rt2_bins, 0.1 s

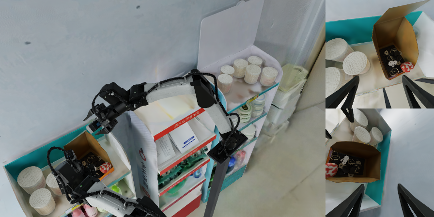R 372 154 213, 44 68 -59, 74 10 66, 69. L 273 304 136, 72 -24 -65, -31 -95 1, 89. Camera -357 443 1097, 50 -47 -73, -69 -73 0

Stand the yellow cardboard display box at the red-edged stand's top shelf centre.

0 128 128 128 128 128 128 66 126 124 127 124 124 140 14
